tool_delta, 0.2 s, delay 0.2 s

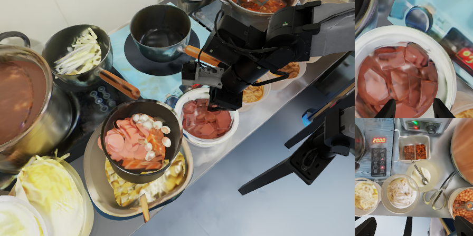R 615 277 721, -31 89 34, 75 1 66, 92. L 91 472 292, -33 94 9, 17 -3 98, 46. Camera 591, 0 89 45, 100 0 0

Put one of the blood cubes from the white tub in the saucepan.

R500500500 L495488509504499498500
